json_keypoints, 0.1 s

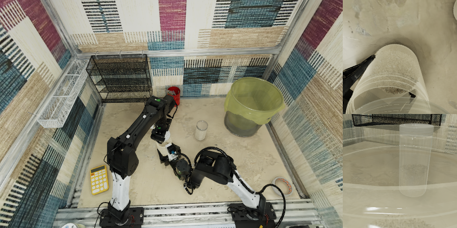R 321 100 59, 87 49 -1, 49 -87 1, 82. L 337 107 167, 1 -1 -100, 94 -33 1, 83. Camera -109 59 905, 62 0 -78, -3 -100 -2
{"right": {"points": [216.9, 41.0, 60.3, 296.3, 144.5, 58.8, 346.5, 55.5, 59.9]}, "left": {"points": [336.1, 108.0, 286.7, 386.1, 89.5, 167.4, 288.6, 123.6, 166.0]}}

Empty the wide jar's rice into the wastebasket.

{"right": {"points": [217.0, 40.9, 60.3, 306.4, 126.6, 59.0, 336.6, 73.2, 59.6]}, "left": {"points": [335.6, 108.4, 285.4, 366.0, 97.2, 165.7, 306.6, 118.0, 165.2]}}
